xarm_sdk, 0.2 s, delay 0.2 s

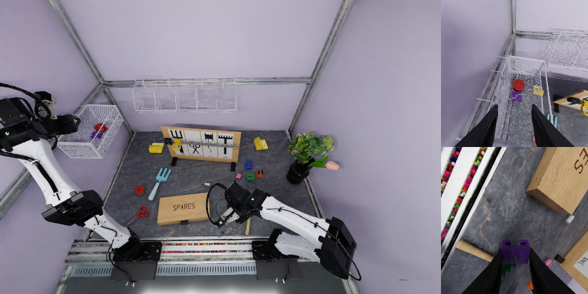R 143 -121 86, 16 27 -95, 81 52 29, 38. L 388 525 438, 85 15 -50, 17 -99 -1, 50. Camera -120 -66 886, 63 0 -77, -1 -100 -1
right.set_servo_cartesian([143.1, -121.0, 86.5, 163.1, -7.8, 125.1])
right.set_gripper_position(344)
left.set_servo_cartesian([388.1, 525.3, 437.5, -179.3, -59.8, 9.0])
left.set_gripper_position(458)

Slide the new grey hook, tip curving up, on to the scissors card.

right.set_servo_cartesian([172.8, -121.6, 96.9, 155.9, -18.1, 106.7])
right.set_gripper_position(280)
left.set_servo_cartesian([388.0, 525.2, 437.7, -179.2, -59.7, 8.8])
left.set_gripper_position(452)
